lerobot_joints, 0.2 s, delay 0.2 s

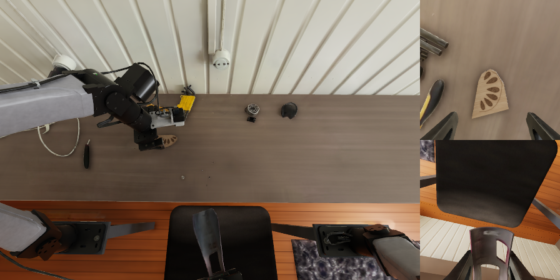R joints 103 119 91 -62 2 -92, -87 -19 40, 3 -1 -100, -26 97 -2, 39. L joints -35 105 74 -47 10 41, 294 168 55, 6 -23 -97, -97 -23 0, 80. Camera 57 1 551, 41 1 -91, 1 -100 0
{"right_j1.pos": 103.1, "right_j2.pos": 119.1, "right_j3.pos": 91.1, "right_j4.pos": -62.4, "right_j5.pos": 2.1, "right_j6.pos": -92.2, "right_grip.pos": 43, "left_j1.pos": -34.9, "left_j2.pos": 105.3, "left_j3.pos": 73.8, "left_j4.pos": -47.4, "left_j5.pos": 9.6, "left_j6.pos": 40.9, "left_grip.pos": 87}

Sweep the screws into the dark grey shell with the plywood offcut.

{"right_j1.pos": 104.1, "right_j2.pos": 124.5, "right_j3.pos": 87.1, "right_j4.pos": -51.6, "right_j5.pos": 2.1, "right_j6.pos": -95.7, "right_grip.pos": 0, "left_j1.pos": -34.9, "left_j2.pos": 105.3, "left_j3.pos": 73.8, "left_j4.pos": -47.4, "left_j5.pos": 9.9, "left_j6.pos": 40.9, "left_grip.pos": 87}
